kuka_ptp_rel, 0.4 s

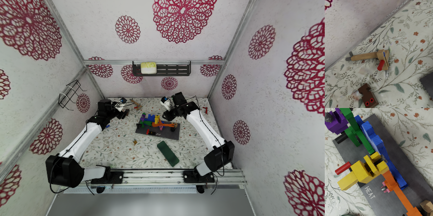R joints 25 89 92 -58 -20 -12, 330 -87 267, 35 52 -78, 71 -69 -13, 37. L joints -8 75 64 -18 8 32, 405 216 260, 81 -28 -51, -51 -76 -40, 67. Camera -118 -61 887, 64 -1 -77, -1 -100 0

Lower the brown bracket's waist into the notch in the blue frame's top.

R: GRIP(36.6)
L: PTP_REL {A1 1.63, A2 8.95, A3 5.91, A4 -4.08, A5 -2.55, A6 -6.65}
L: GRIP(66.0)
